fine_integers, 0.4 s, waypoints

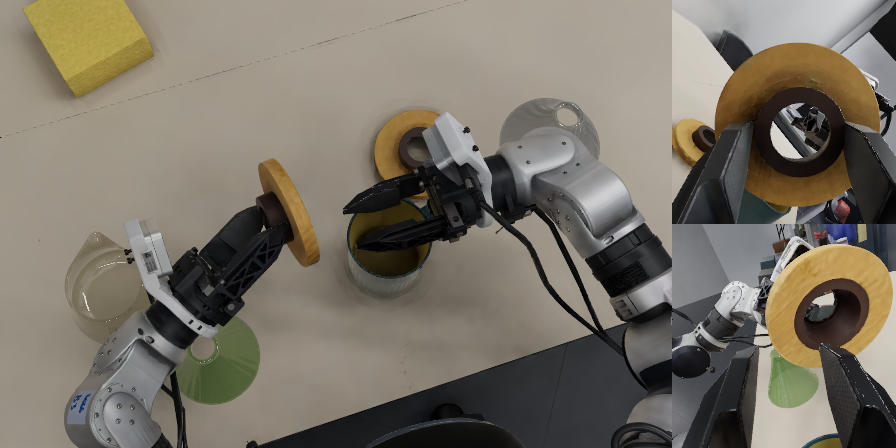R 294 -19 184, -7 100 0, 94 7 -33, 33. L 321 61 176, 52 -83 20, -63 -21 75, 48. Camera 102 50 925, 26 -6 -96, -23 -97 0
29375,-1941,18401,-13050,-10019,-9029,3304,32056,6058,17617,14431,-1031,10397,4803

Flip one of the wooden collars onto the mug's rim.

29110,-1801,18768,-12828,-9948,-9034,3364,31678,5863,17607,14319,-994,10257,432
